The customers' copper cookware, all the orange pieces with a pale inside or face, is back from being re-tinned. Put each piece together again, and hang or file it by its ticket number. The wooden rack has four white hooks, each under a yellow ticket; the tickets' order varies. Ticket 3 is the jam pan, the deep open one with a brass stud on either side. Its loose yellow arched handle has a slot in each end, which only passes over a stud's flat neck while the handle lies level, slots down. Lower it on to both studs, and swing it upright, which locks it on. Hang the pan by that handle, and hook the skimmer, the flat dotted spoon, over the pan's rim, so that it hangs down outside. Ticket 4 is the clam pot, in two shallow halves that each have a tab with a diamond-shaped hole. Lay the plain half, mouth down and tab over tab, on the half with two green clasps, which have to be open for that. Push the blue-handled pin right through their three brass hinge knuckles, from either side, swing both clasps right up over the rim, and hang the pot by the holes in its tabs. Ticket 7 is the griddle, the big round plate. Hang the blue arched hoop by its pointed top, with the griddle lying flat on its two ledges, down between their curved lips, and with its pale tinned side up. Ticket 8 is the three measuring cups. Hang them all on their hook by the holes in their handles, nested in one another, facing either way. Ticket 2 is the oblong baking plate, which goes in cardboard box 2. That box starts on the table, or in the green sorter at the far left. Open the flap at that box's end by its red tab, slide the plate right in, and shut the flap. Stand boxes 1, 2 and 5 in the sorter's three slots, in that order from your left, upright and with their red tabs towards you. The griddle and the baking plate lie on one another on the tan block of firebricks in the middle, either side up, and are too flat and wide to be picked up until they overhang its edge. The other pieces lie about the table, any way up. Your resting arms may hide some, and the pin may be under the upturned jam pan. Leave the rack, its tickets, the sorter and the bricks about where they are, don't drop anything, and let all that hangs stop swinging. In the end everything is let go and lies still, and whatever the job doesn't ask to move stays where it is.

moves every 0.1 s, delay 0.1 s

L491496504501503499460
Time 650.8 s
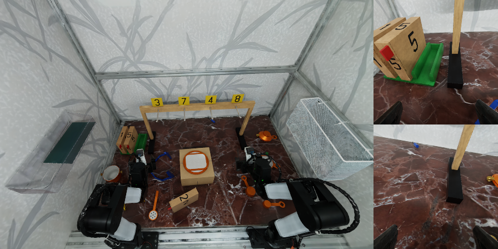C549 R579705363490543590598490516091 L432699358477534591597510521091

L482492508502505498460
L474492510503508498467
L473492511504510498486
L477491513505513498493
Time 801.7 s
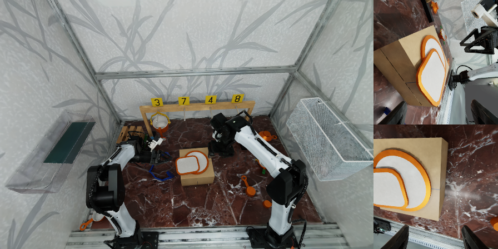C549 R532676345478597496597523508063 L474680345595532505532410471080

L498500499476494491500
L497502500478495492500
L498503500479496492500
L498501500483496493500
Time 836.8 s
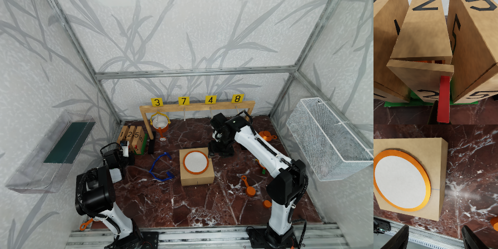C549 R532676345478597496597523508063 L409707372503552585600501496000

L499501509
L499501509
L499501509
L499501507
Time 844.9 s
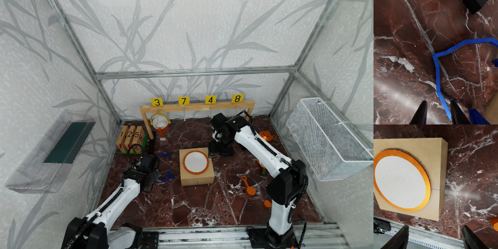C549 R532676345478597496597523508063 L449704332493591541570475567030

L499517517
L500514513503501499500
L500514508503501499500
L499516503
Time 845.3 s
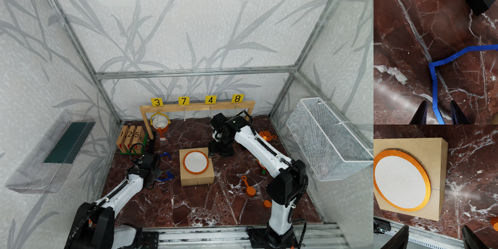C549 R532676345478597496597523508063 L449708337493590542569474567030

L498516499
L498514499
L498513500
L498514501
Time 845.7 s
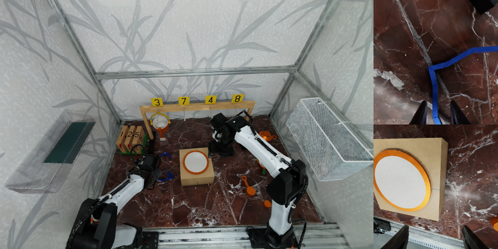C549 R532676345478597496597523508063 L449711337493590543569474567030

L498514501
L499511499
L499508498
L500507497
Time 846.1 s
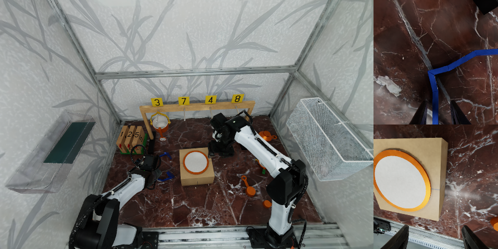C549 R532676345478597496597523508063 L449712338493590543569474567030

L499507496
L499507496
L499506496
L501504498
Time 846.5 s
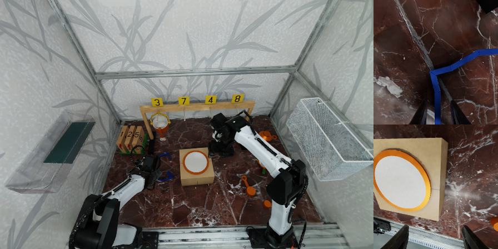C549 R532676345478597496597523508063 L448714337493590543570474567030

L501502500
hold
hold
hold
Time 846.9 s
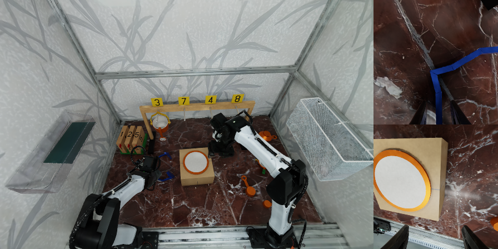C549 R532676345478597496597523508063 L448714337494590543570474566030

hold
L500500499500500500470
L500500499500500500470
L500500499500500500488
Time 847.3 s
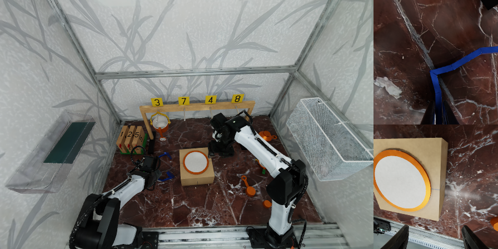C549 R532676345478597496597523508063 L448714337494590543570474566007

L500500499500500500494
L500500499500500500494
L500500499500500500494
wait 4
L497483493
L494466486
L494447486504503505494
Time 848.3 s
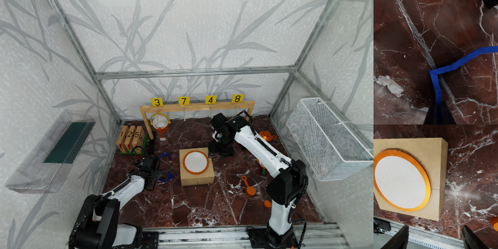C549 R532676345478597496597523508063 L448712335493591541570475567007

L497433492508507509494
L500429496512510514494
L501429494513512518494
L500432491513512521494
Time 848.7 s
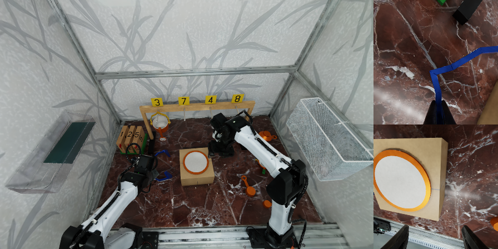C549 R532676345478597496597523508063 L448693332490585552578474557007

L499431491514511522494
L500433497516510522494
L502437501517510522494
L504442506518510522494
